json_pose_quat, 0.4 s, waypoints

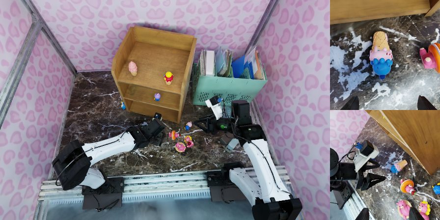R 213 -165 243, 39 78 -49, 55 -62 -56, 43. L 226 39 84, 43 -23 -87, -42 -91 3, 64. Camera -110 2 972, 47 -2 -88, -6 -100 -1
{"right": {"position": [0.213, -0.165, 0.243], "rotation": [0.396, -0.845, -0.176, -0.313], "gripper": 0.043}, "left": {"position": [0.226, 0.039, 0.084], "rotation": [0.069, 0.946, -0.205, 0.242], "gripper": 0.064}}

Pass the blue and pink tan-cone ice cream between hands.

{"right": {"position": [0.192, -0.195, 0.236], "rotation": [0.530, -0.794, -0.053, -0.293]}, "left": {"position": [0.234, 0.045, 0.088], "rotation": [0.053, 0.944, -0.191, 0.264]}}
